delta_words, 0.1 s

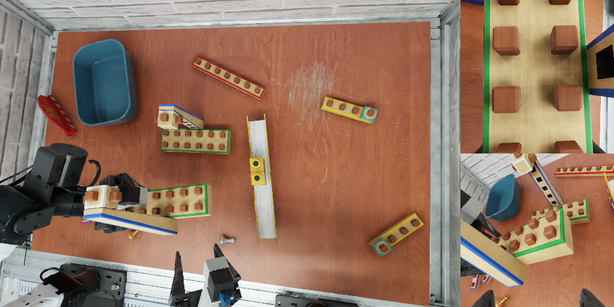R -138 463 -139, -35 46 81, 85 52 8, 68. L -285 537 -62, 61 78 -13, 10 -23 -97, 63. Camera 696, -16 98 10, 99 17 0

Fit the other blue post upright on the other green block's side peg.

R right 8 down 9 near 1 tipnear 4 cw 1 tipleft 9 open 1 L right 1 down 42 away 10 tipaway 7 cw 4 tipleft 2 close 41
